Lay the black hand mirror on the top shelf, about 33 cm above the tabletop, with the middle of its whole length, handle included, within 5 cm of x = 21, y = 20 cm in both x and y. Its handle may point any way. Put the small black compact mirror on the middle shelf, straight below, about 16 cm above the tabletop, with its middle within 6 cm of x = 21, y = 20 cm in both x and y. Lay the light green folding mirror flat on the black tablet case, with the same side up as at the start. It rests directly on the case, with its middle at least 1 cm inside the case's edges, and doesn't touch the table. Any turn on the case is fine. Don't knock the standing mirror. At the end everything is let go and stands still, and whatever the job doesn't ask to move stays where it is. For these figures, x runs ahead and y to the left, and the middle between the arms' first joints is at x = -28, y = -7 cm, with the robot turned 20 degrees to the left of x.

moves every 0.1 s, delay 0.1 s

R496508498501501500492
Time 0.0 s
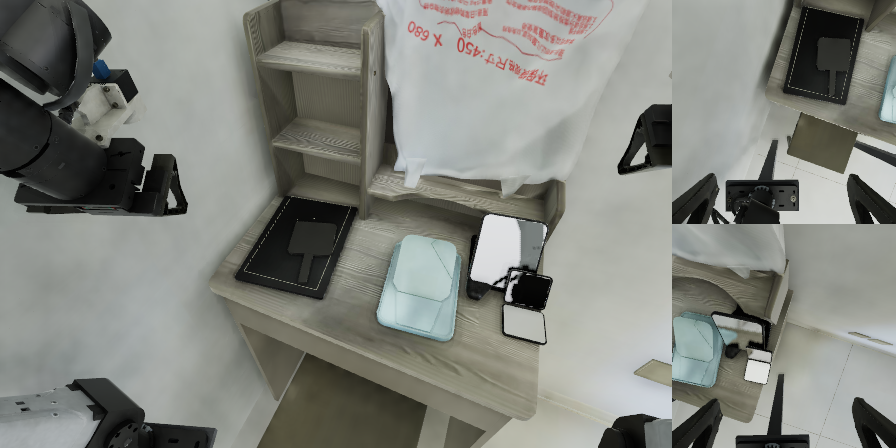C545 R592566335502590544600502491093 L440566324505589545600498493093

R492515495503502499492
R484530490506505498500
R479534487510507497500
R475542486515511496500
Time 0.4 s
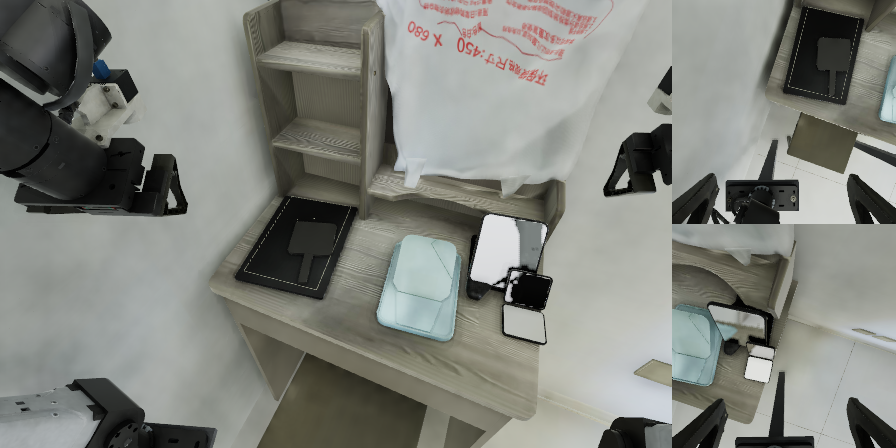C545 R588575332502590543600502491086 L440566324505589545600498493093

R475547489518514496500
R475551491520516496500
R477550493521519496500
R480549496523521497500
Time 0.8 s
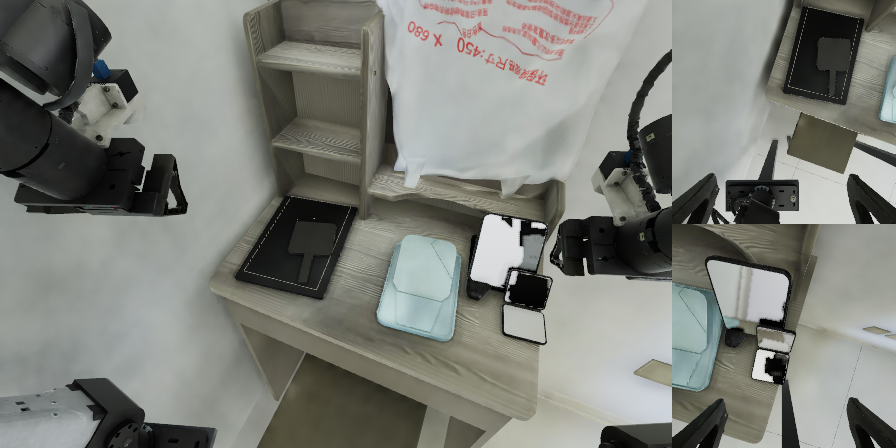C545 R575596323507586551599498489086 L440566324505589545600498493093

R482549496524522498500
R492544502525522498500
R500538508526520499500
R507523514525517500500
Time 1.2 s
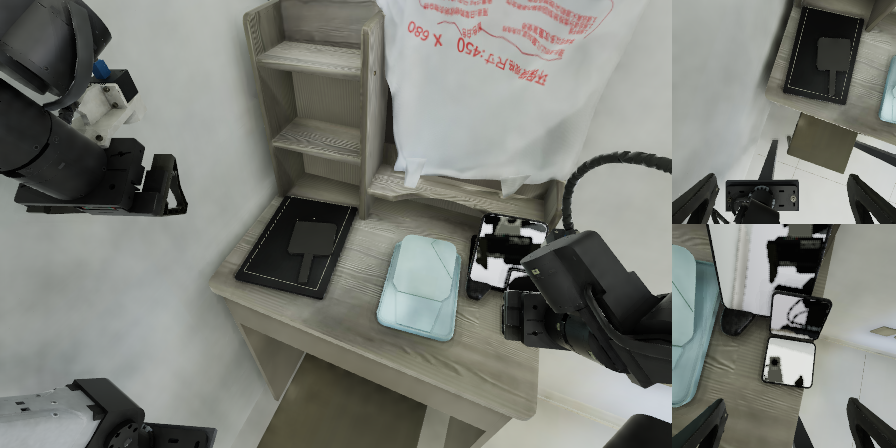C545 R567618317516578561598493482086 L440566324505589545600498493093

R507512515523513501500
R503497515519509502500
R502491512514507502500
R502490509509506502500
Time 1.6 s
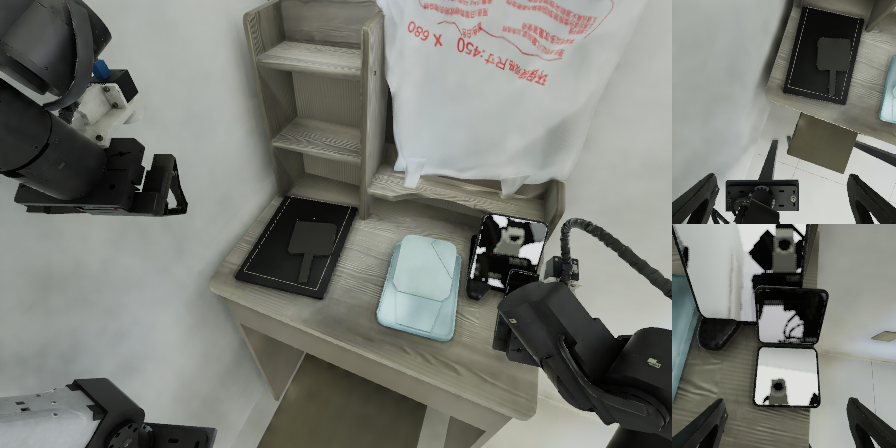C545 R568625319522567571596497472086 L440566324505589545600498493093

R503493505506504500500
R504495503504503499500
R504496502504503499500
R504497501503502499500
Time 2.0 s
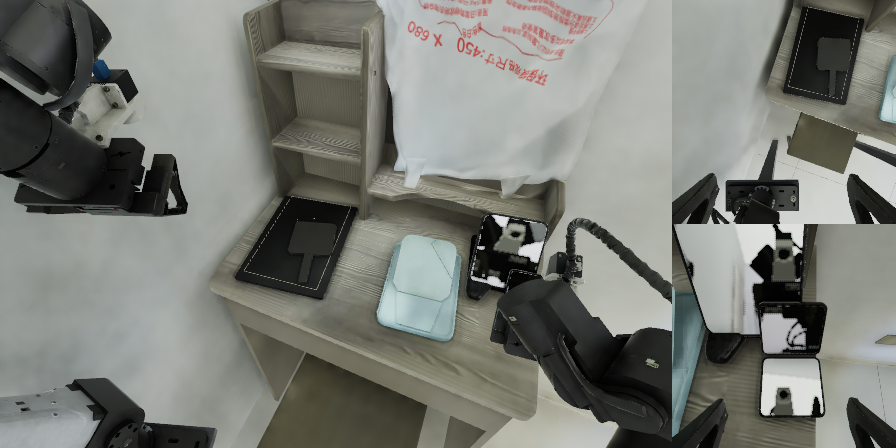C545 R568623321523564573595500470086 L440566324505589545600498493093

R503499500
R502500499
hold
hold
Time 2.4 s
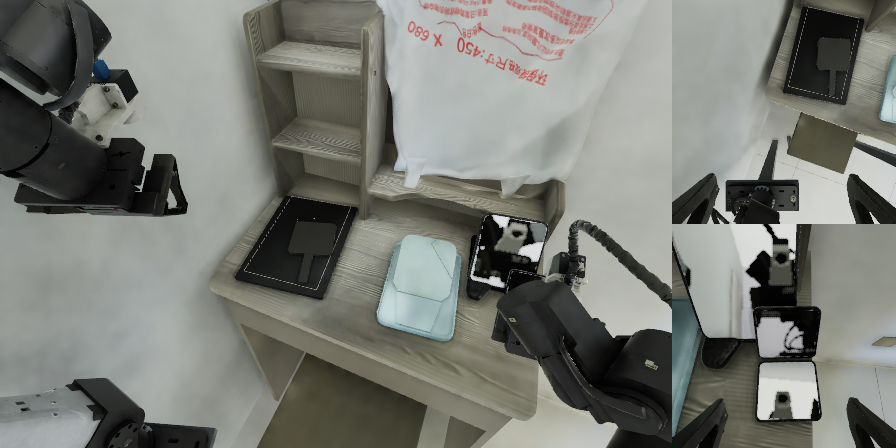C545 R569623321525562574595499468086 L440566324505589545600498493093

hold
R501508500501500500500
R501516500502500499500
R502523501504500498500
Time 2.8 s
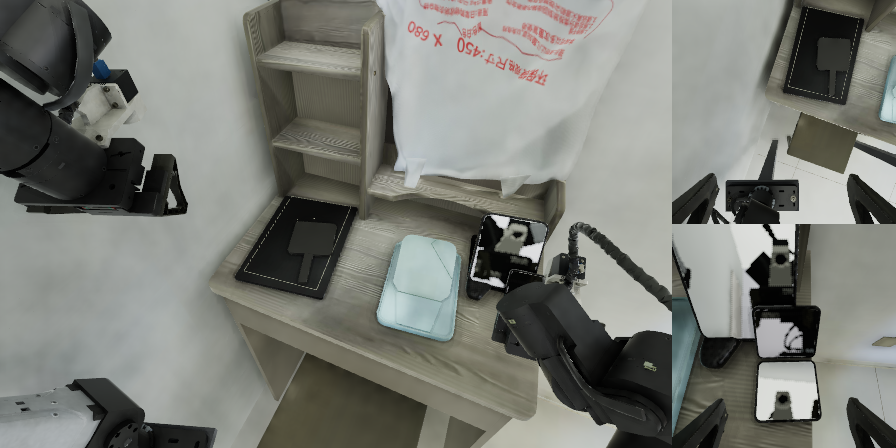C545 R569625321526562574595499468086 L440566324505589545600498493093

R500523504507500499500
R499519506507500500500
R496513508507500502500
R493505510507500503500
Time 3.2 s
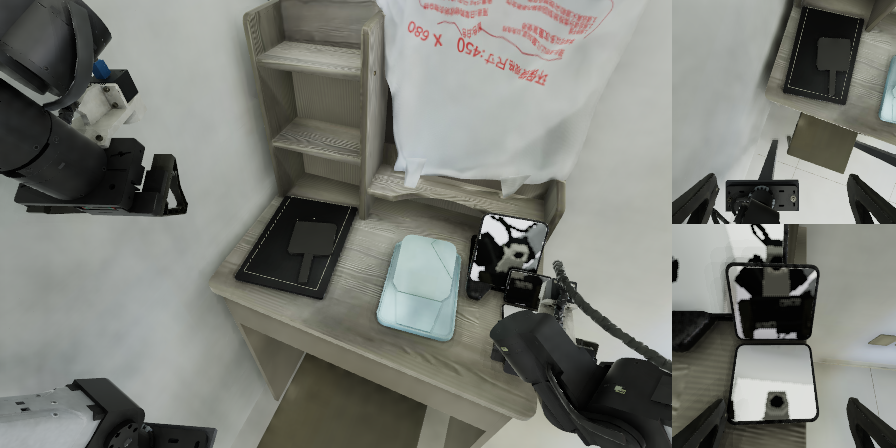C545 R571635319528560575595496468086 L440566324505589545600498493093

R494504509506499503500
R495503505503499502500
R497502502
R498503500
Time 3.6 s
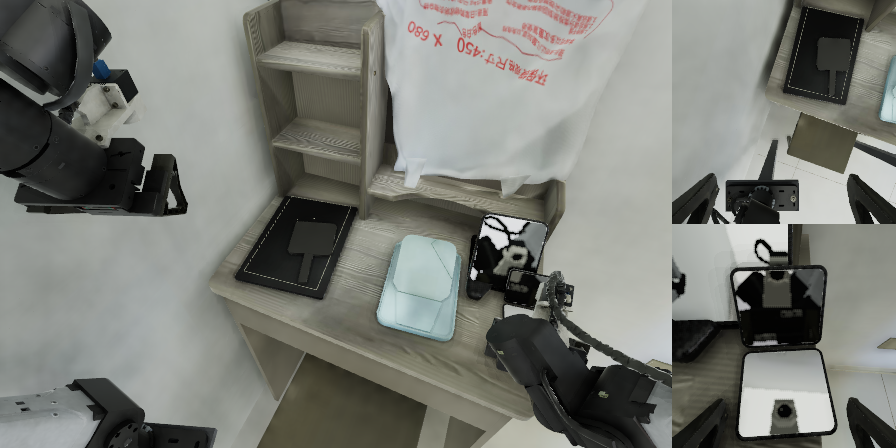C545 R570636321528556578594500466086 L440566324505589545600498493093

R499503499
R499503499
R499503499498498499500
R499503499
R499503499
R499503498
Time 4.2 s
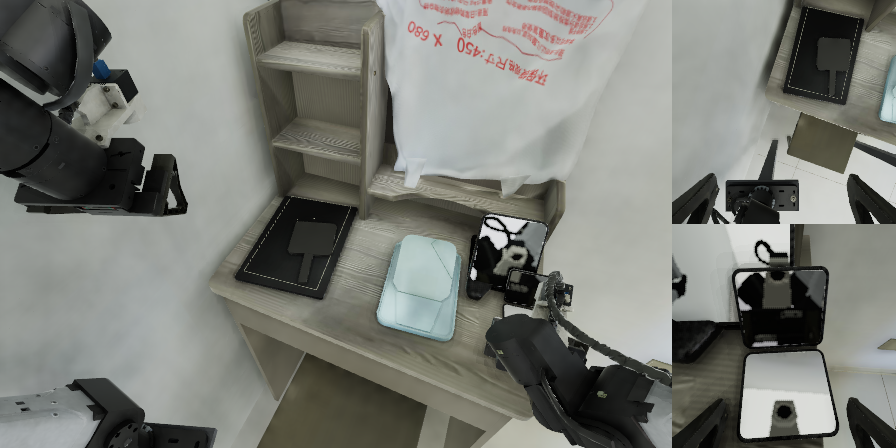C545 R570636321528556578594500467086 L440566324505589545600498493093

R499503498
R500503498
R500503498
R500503498
R500503498498499500470
R500503498498499500470
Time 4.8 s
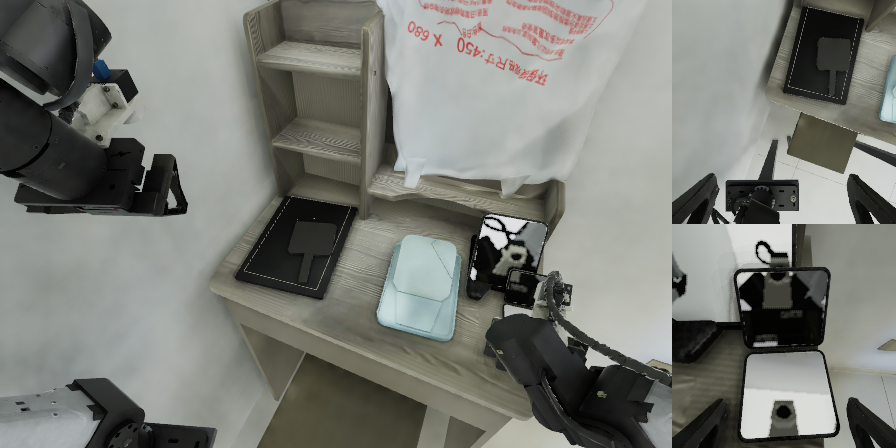C545 R570636322527556578595500467078 L440566324505589545600498493093

R502503498498500499485
R502502498499500499490
R501502498499500499490
R501502498499500499490
R501493498499499499490
R501485498498499500490
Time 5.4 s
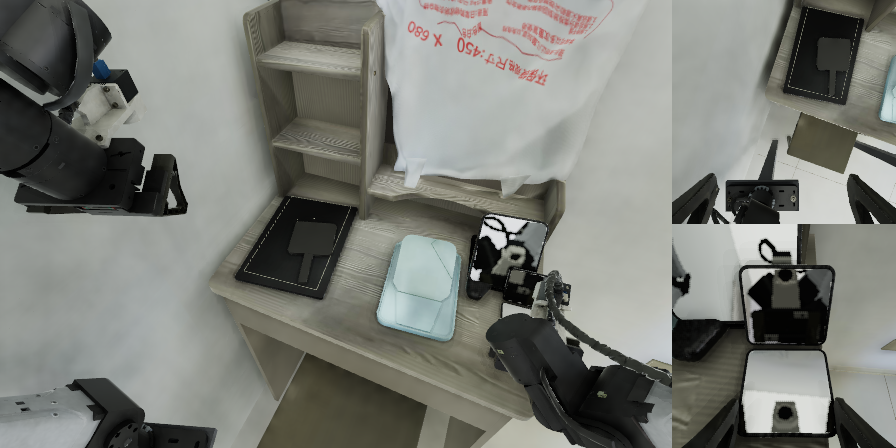C545 R569636321526556578595500468067 L440566324505589545600498493093

R500469498498497500490
R498455501498496500490
R495441506501496501490
R495438506501497500490
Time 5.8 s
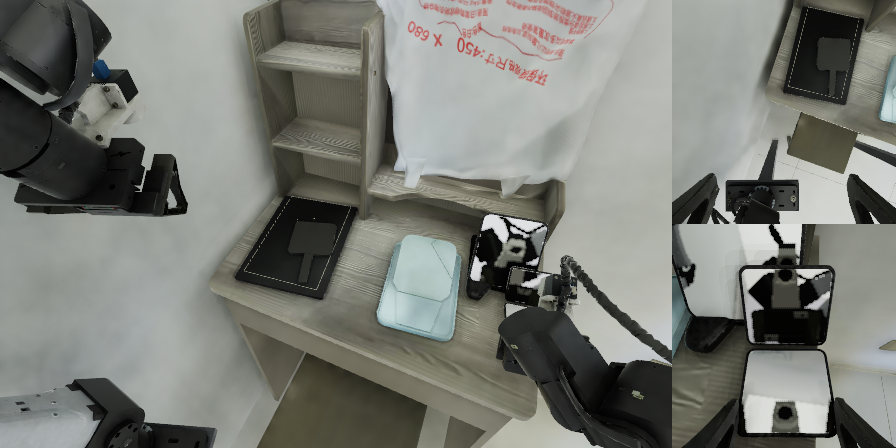C545 R569629320521560577596500474067 L440566324505589545600498493093

R488441509501496499490
R481442512501495499490
R465441521504493500490
R451440528506492502490
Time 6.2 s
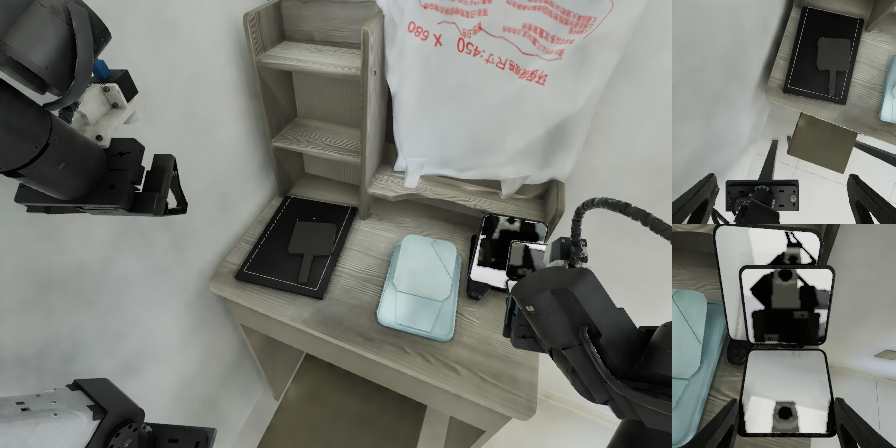C545 R565614321518563576598497480067 L440566324505589545600498493093

R442440534508492504490
R439438537510493505490
R437440539511495506490
R434441540512495507490
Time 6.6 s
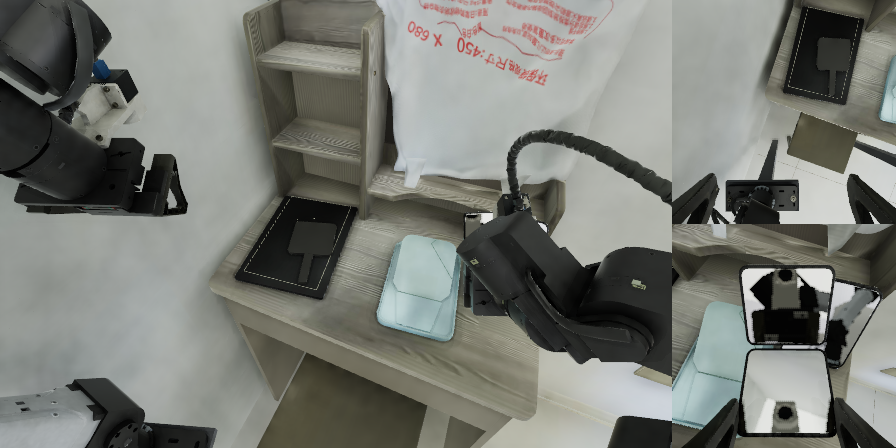C545 R548603329511565575599492493067 L440566324505589545600498493093

R431449542512497507490
R430455543512499507490
R428461545512501508490
R427463546513503508490
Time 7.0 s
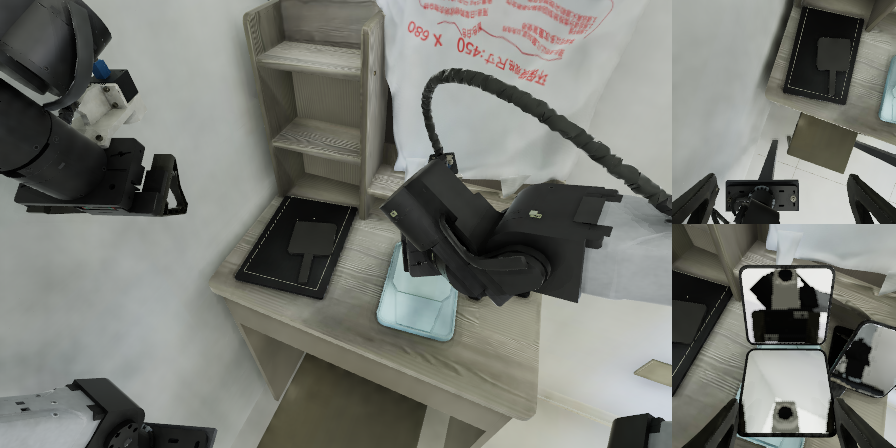C545 R527595338505565575600491501067 L440566324505589545600498493093

R427465547514505509490
R427466546514506509490
R429468545513506509490
R432470543512506508490
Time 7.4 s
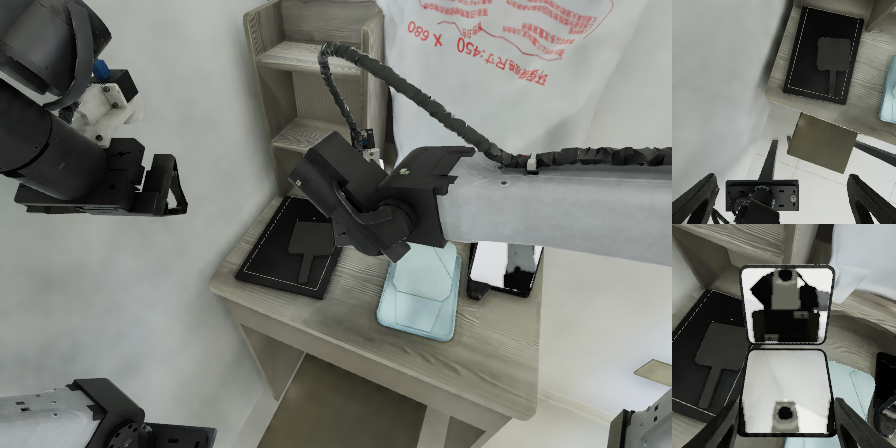C545 R503593350503564577600492503067 L440566324505589545600498493093

R441472538511506508490
R449474533510507507490
R463476525510507506490
R473477520509507505490
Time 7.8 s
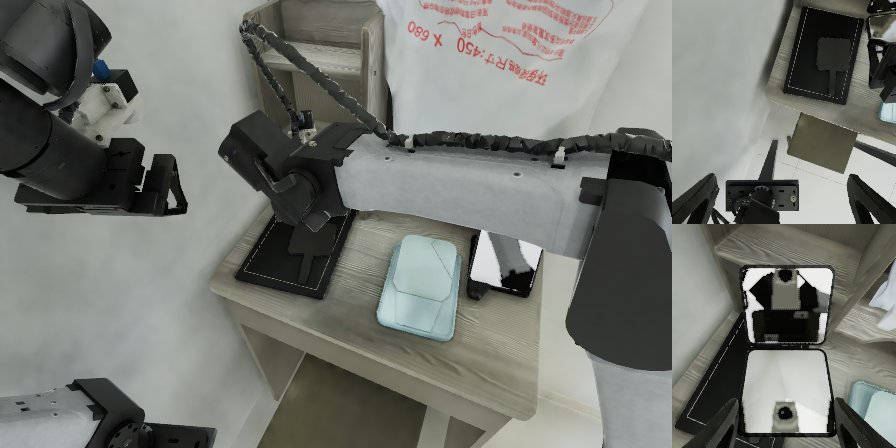C545 R483591361501562579600494503067 L440566324505589545600498493093

R487479513509506504490
R494479510509506505490
R497480507509506505490
R496479508509506506490
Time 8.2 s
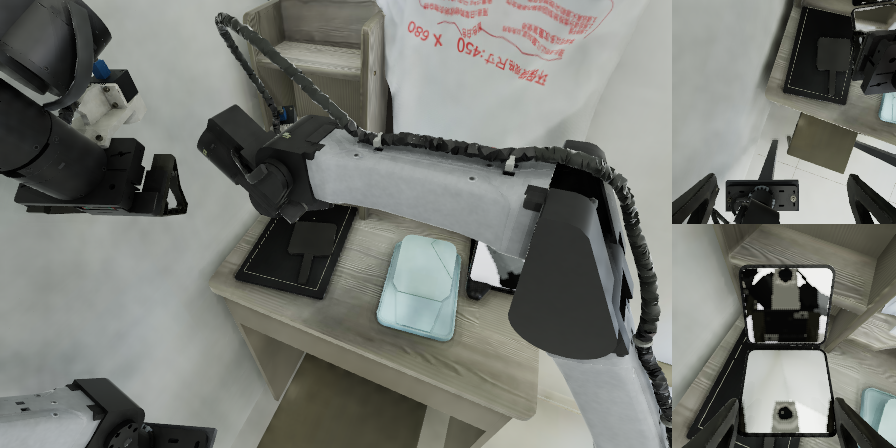C545 R479591363502562578600493503067 L440566324505589545600498493093

R496479508510506507490
R494478509510505507490
R495481508509505506490
R495484507507504505490
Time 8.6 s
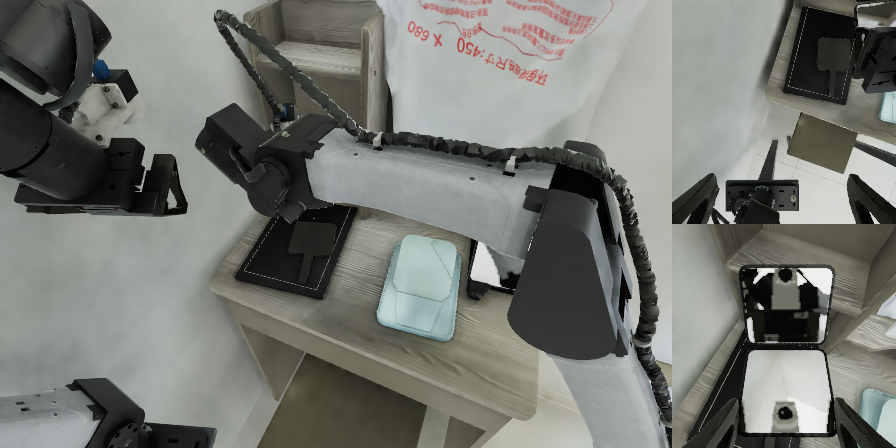C545 R479589364503560580600494500067 L440566324505589545600498493093

R497491504505502504490
R499498502
R501503500
R502504499
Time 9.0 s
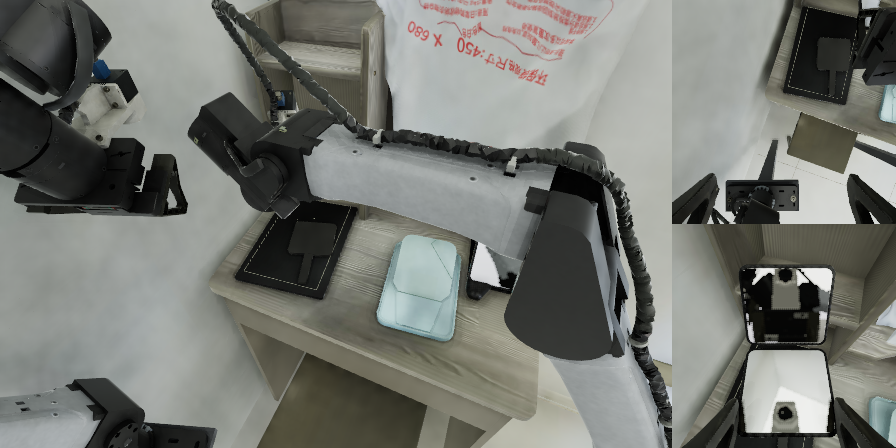C545 R477585366503555584600500497067 L440566324505589545600498493093

R502503498
R502500499
R501499499
R501499499
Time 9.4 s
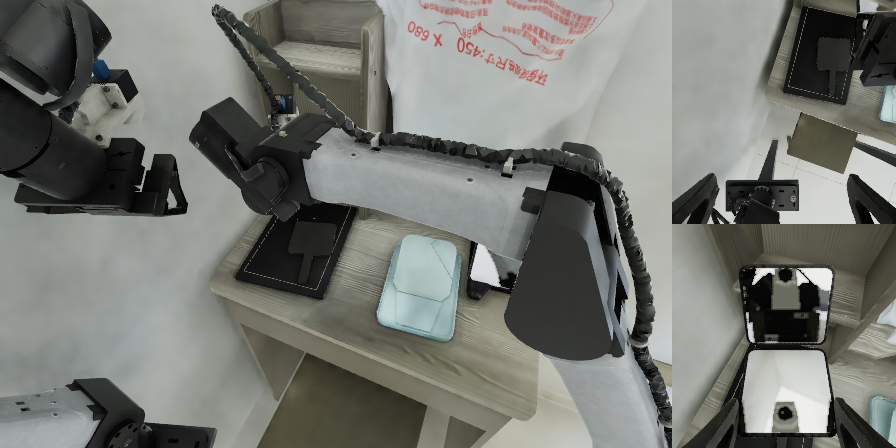C545 R477586365503555584600499497067 L440566324505589545600498493093

R501498499
R501497499
R501496499
R500496499
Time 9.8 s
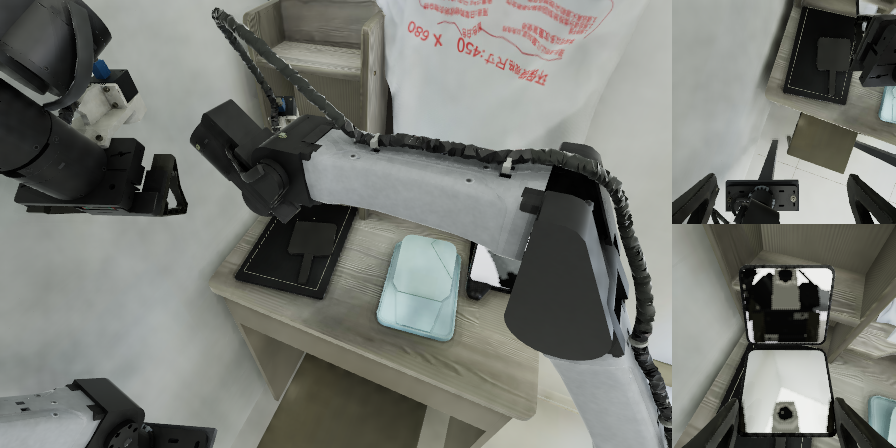C545 R478587365504555583600498497067 L440566324505589545600498493093

R500495499
R500495499
R502496508
R505497517
R508498532501500501490
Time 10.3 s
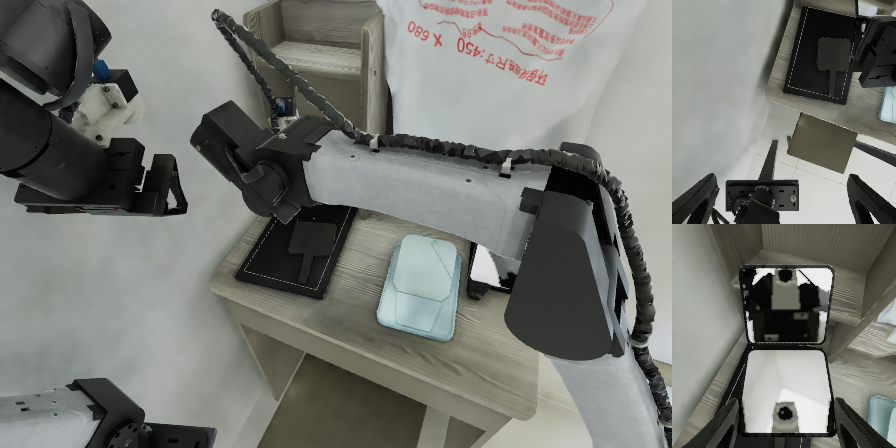C545 R478587365503556583600497498067 L440566324505589545600498493093

R511500546502500502490
R511502554503500503490
R508510555502499502490
R501520546
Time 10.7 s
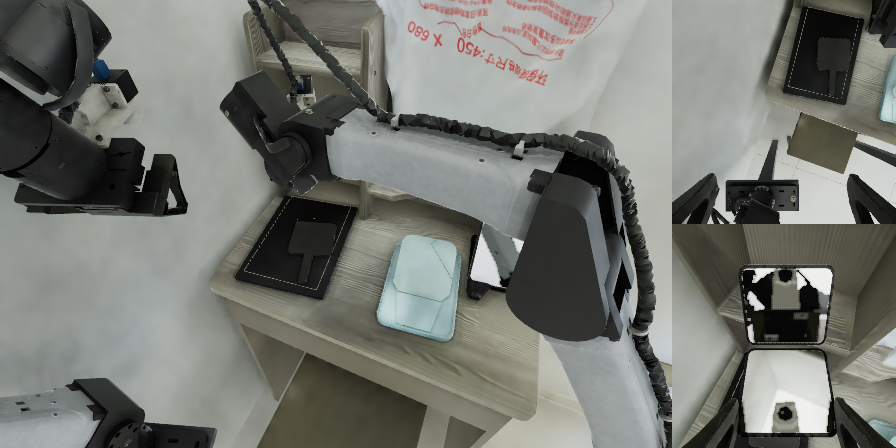C545 R484583380503553585600501496067 L440566324505589545600498493093

R497526539
R496527533499497499490
R497525532
R498523528
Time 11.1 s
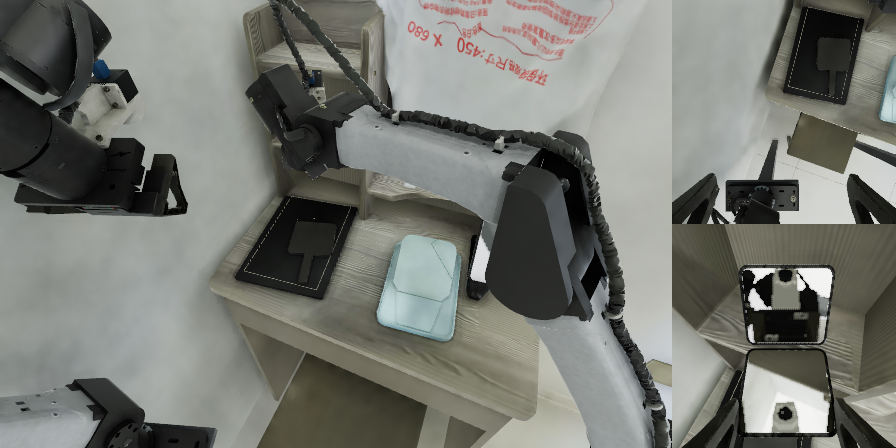C545 R486588388503554584600500497067 L440566324505589545600498493093

R499522526
R497522520
R495522516
R494520512
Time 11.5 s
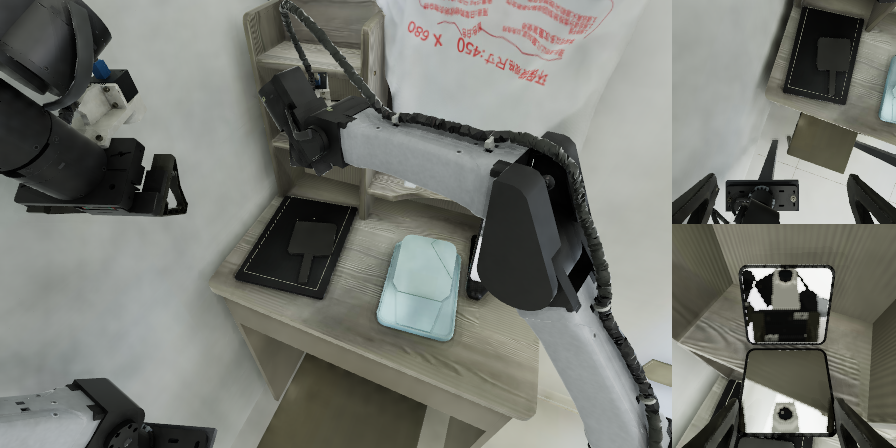C545 R487591394503553585600499497067 L440566324505589545600498493093

R495518510
R496520509
R497521508
R497521508
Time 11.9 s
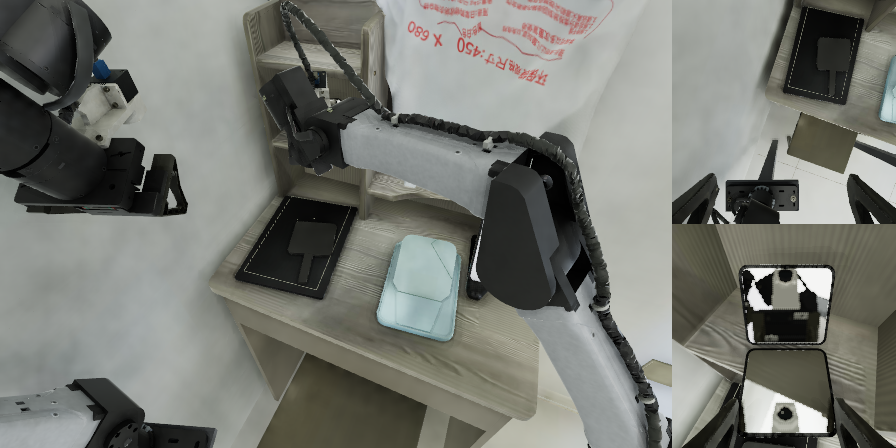C545 R487590394501552585600501498067 L440566324505589545600498493093

R497521507
R498520506
R499512504
R499501502
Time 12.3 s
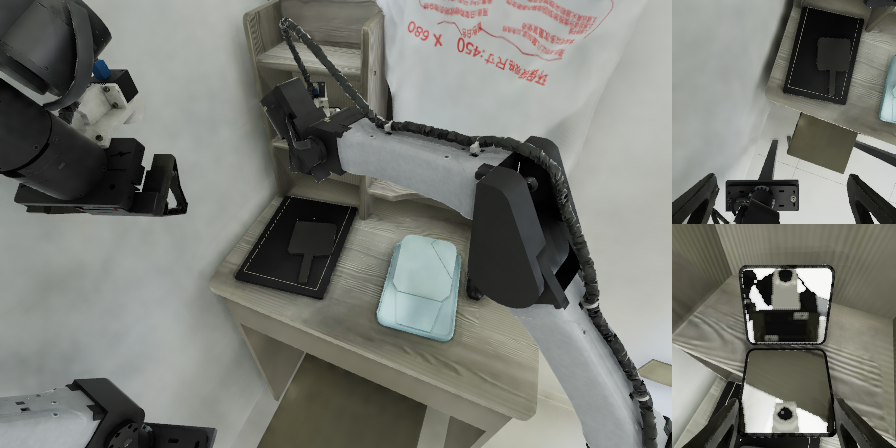C545 R486595396502554584600500498067 L440566324505589545600498493093

hold
hold
hold
R500500500500500500520
R500500500500500500520
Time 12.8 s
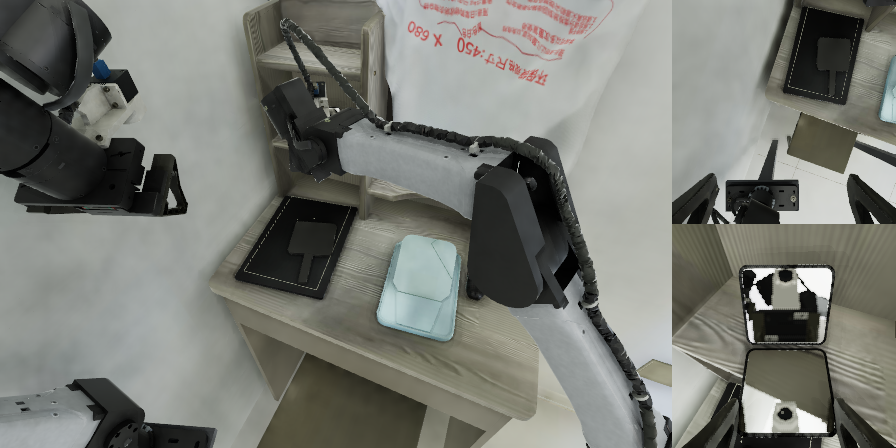C545 R486595396501553585600500498069 L440566324505589545600498493093

R500500500500500500514
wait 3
R500499491
R499498483
R499495468
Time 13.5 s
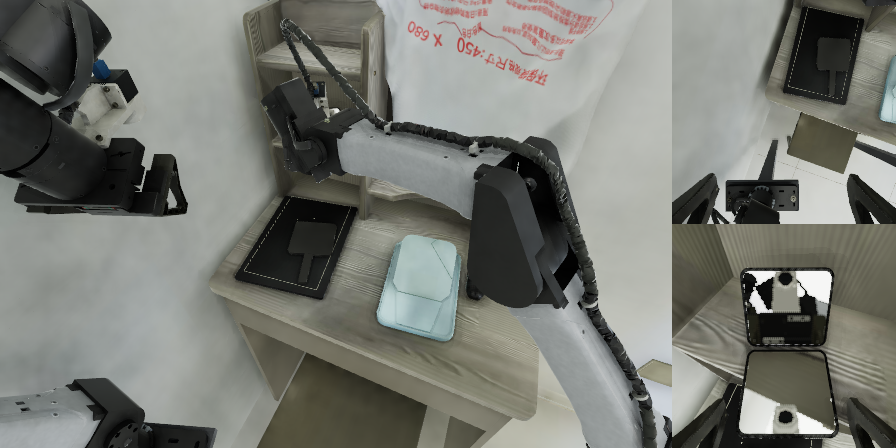C545 R486595396501553585600500498086 L440566324505589545600498493093

R501494454
R503491442
R504486440
R519476443500501501500
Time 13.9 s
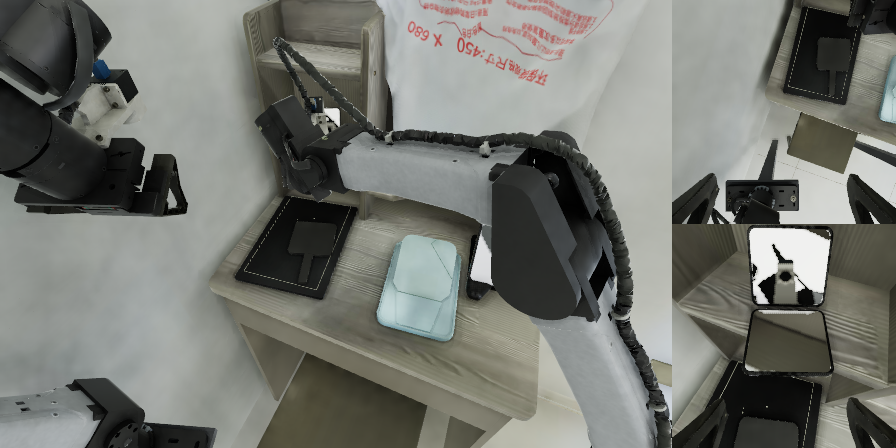C545 R485598385501555583600498500086 L440566324505589545600498493093

R532468447502502503500
R550468450501502503500
R559470452501501503500
R563474453500500502500 L505507504502500500460
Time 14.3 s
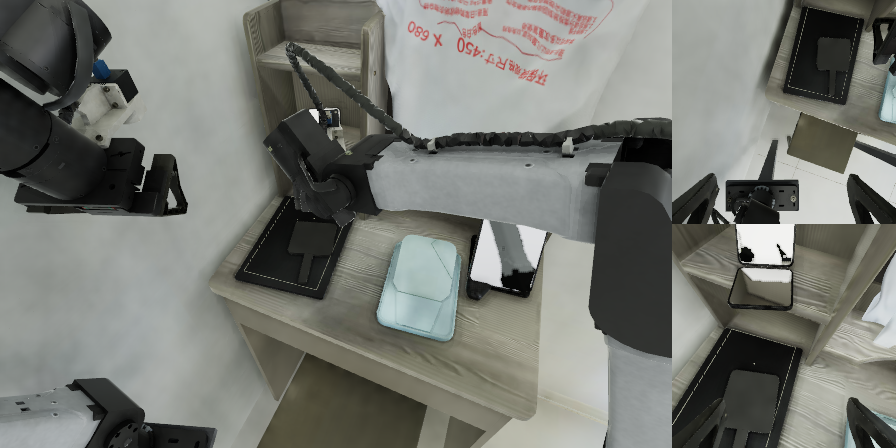C545 R495595368500558581600497502086 L440566324505589545600498493093

R562478453499499503500 L510514508503501500460
R562481454498497502500 L520527516507501500472
R563486453496497501500 L528534525511500499492
R563490451495496499500 L537543534515499497500
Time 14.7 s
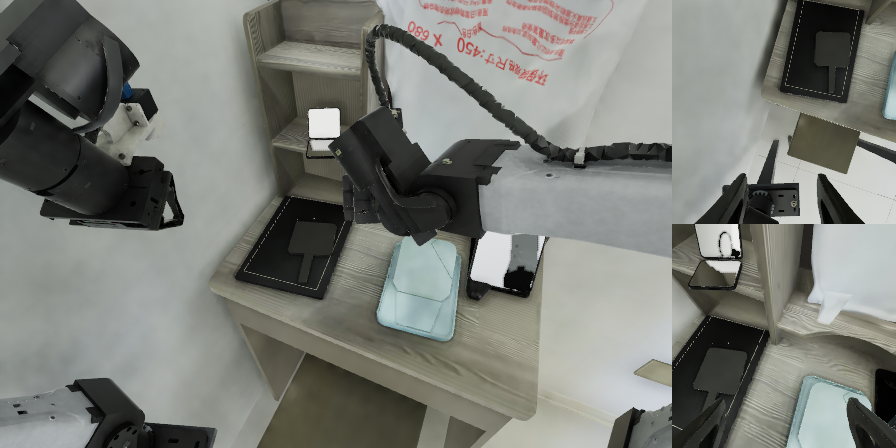C545 R514588354498558581600500502086 L444573325505589545599500489049

R563493450494495498500 L543545543519498496500
R564497448493494497500 L547545548522498494500
R565500447492494496500 L551543551524498493500
R563502447491493496500 L552542552525498492500
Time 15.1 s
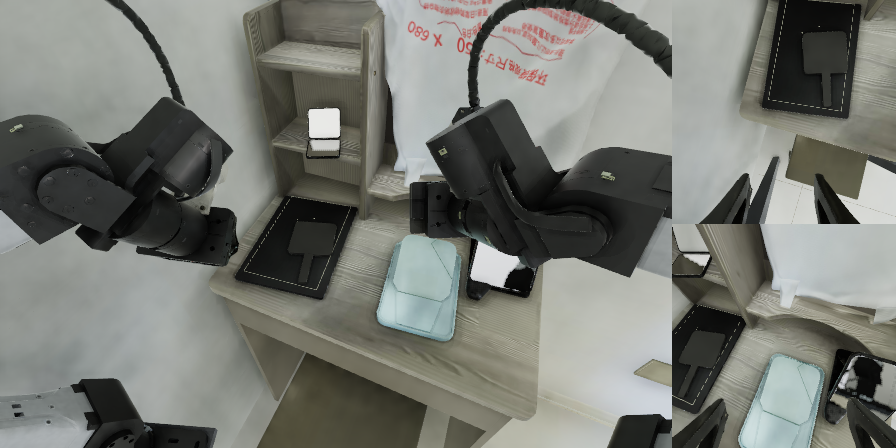C545 R535582341495560580600503504086 L455593332505585552599503485047

R562506446491493495500 L554540552525498491500
R554509450490493494500 L550533548524498491500
R546512454490492494500 L547525545523498490500
R532515463490492494500 L537513537520498491500
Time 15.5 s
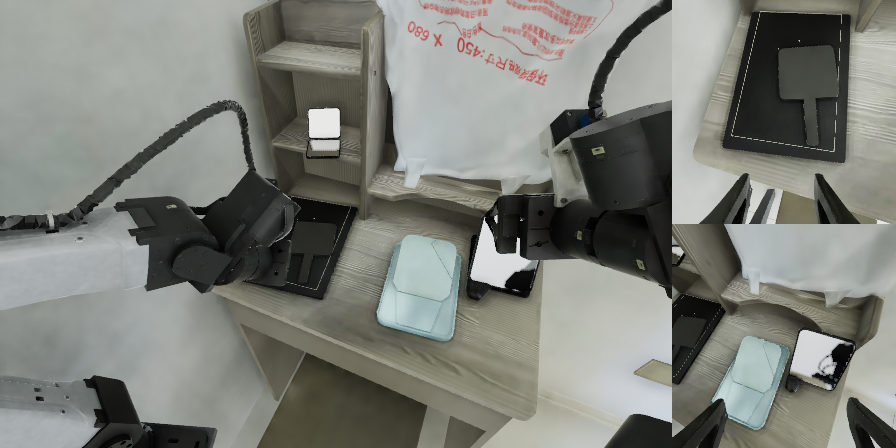C545 R555578328494562578600504505086 L468613343507577564599505484047

R522516469491492495500 L529505530518498491500
R508516478492492496500 L519495521514498493500
R502514484494493497500 L511492514510499495500
R499513489495494498500 L505492509507499497500
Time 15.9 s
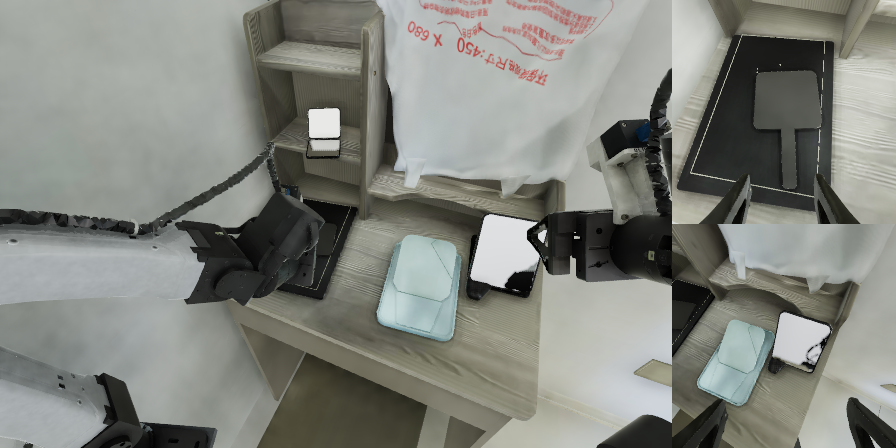C545 R562578322493565576600502508086 L476617350511568573599501485047

R500510491497496498500 L502495505504499499500
R500509492498497499500 L500498503503499501500
R500508493498498499500 L499499503503499501500
R501507494 L499499502
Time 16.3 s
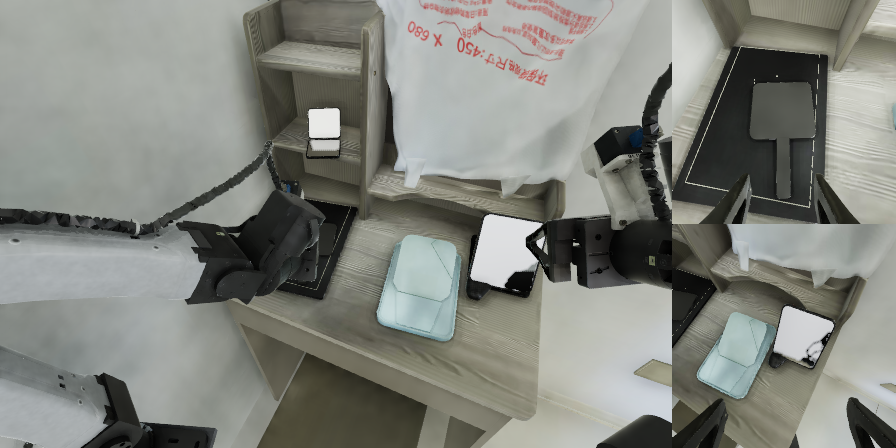C545 R562580320492567574599501510086 L477616352512565575599499485047

R501503496
R500502498
hold
hold
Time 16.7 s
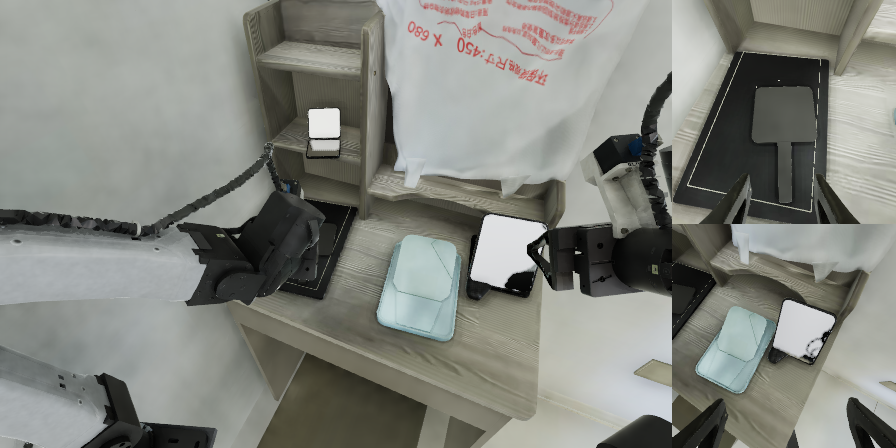C545 R563581319491568573599501511086 L477615352511563577599500486047

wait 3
L501507503
L501514505
L502525510502500500500
L504530515504500499500
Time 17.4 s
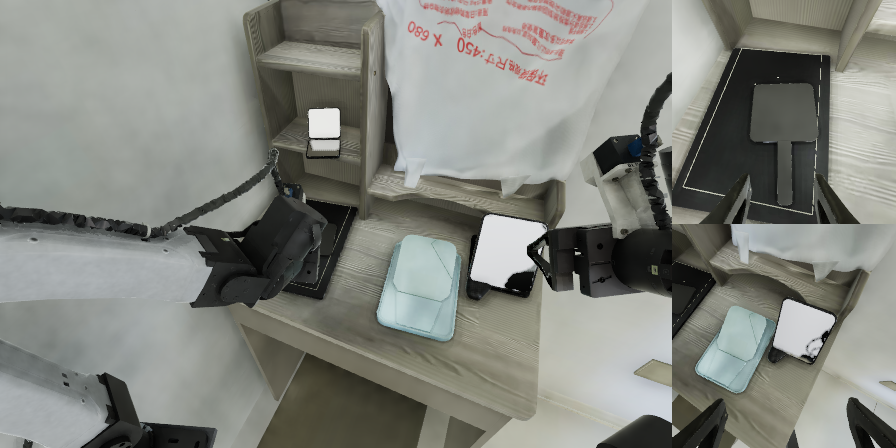C545 R563581319491568573599500511086 L477619353511564576599501485047

L506528517505500497500
L506522519506499495500
L506513517506499494500
L506509513506499494500
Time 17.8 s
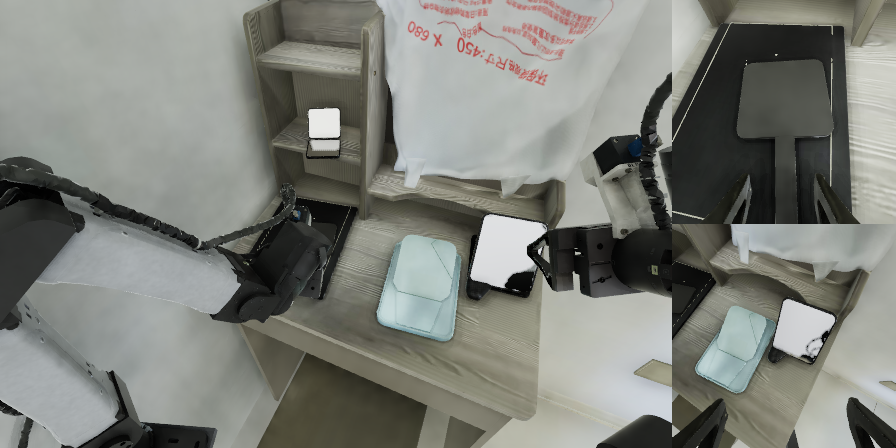C545 R563581319491568573599500511086 L477632355509564577599504485047

L505505510505500495500
L503504507503500496500
L502501506502500497500
L500501504
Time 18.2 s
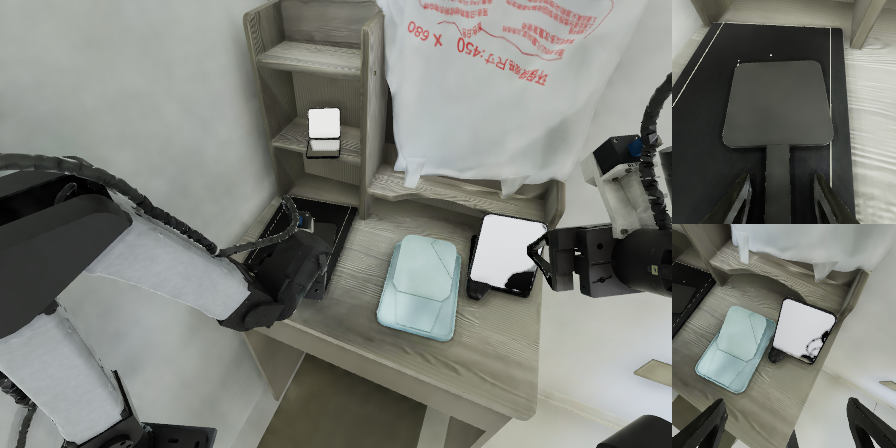C545 R563581319491568573599500511086 L479634357511560579599501485047

L499501503
L498501503
L498501503
L499501503
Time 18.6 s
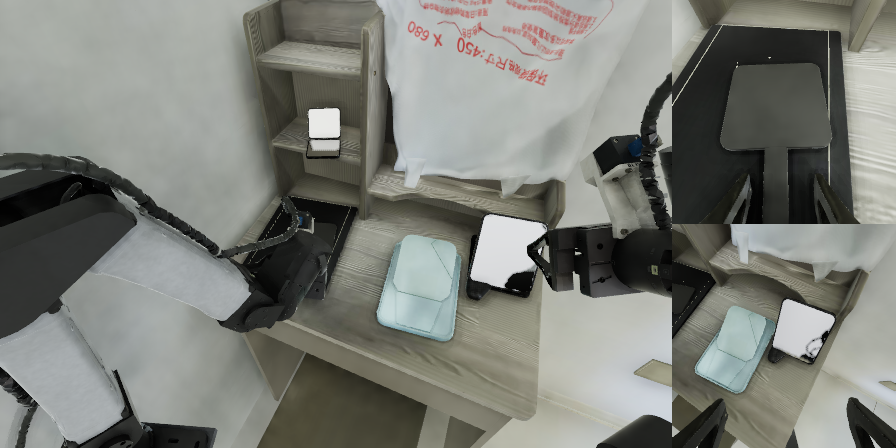C545 R563581319492568573599500511086 L479634357512559580599501485047

hold
hold
hold
hold
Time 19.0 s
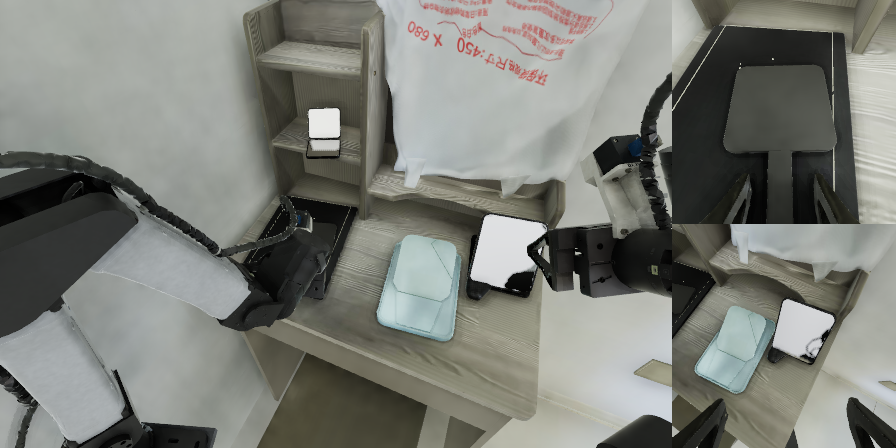C545 R563581319492568573599500511086 L478634358512559580599501485047

L501500500500500500460
L501500499500500500460
L500500500500500500474
L500500499500500500484
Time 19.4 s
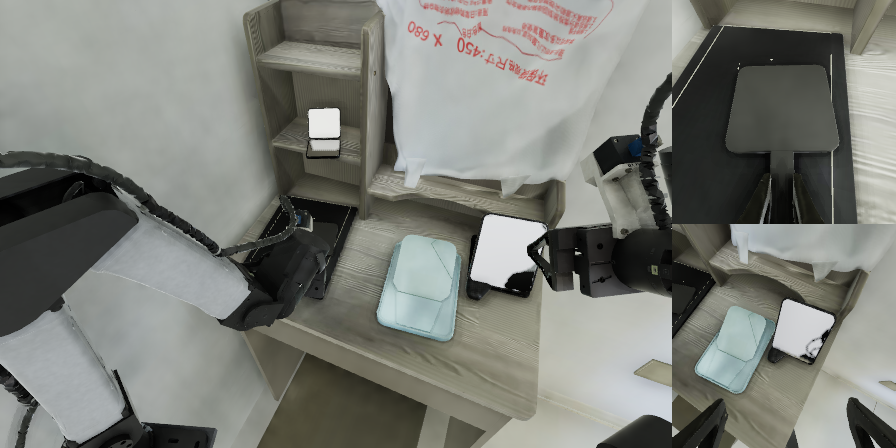C545 R563581319492568573599500511086 L479634358512559580599500485017

L500500499500500500484
L500501499500500500484
L500492499
L500483499
L499471499
L499459501
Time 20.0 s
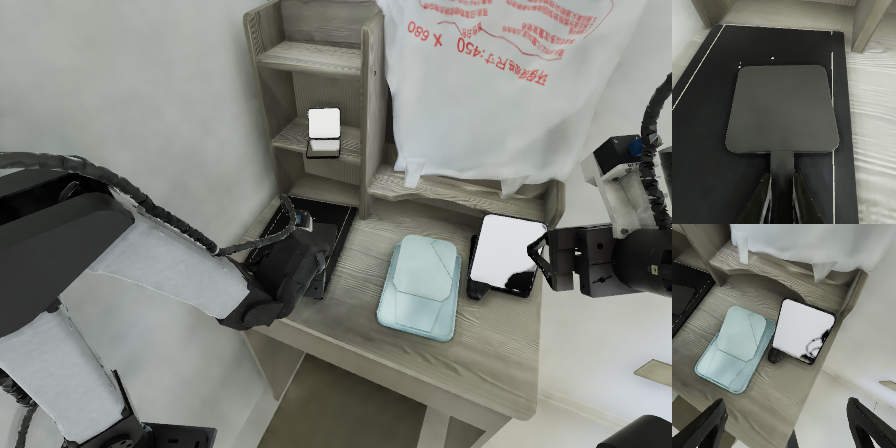C545 R563581319492568573599500511086 L478634357511561579599501485017

L496446502501504498490
L492440502502507498490
L482433501501512499490
L478429499501516501490
